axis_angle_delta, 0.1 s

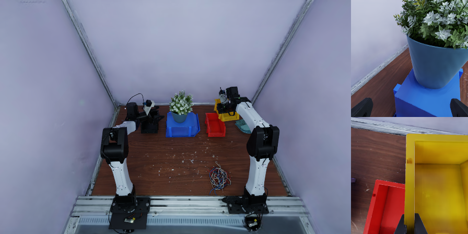R 542 -238 161, 56 11 -82, 17 -98 -2, 10. L 500 175 186, 43 -89 -14, -90 -44 2, 91. Camera -124 56 881, 64 2 -77, 1 -100 -1

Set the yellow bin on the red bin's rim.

right position: -2.1 3.1 2.6; rotation: -0.02 -0.50 -0.86 6.8; gripper: 0.0
left rotation: 0.24 0.60 0.76 0.1
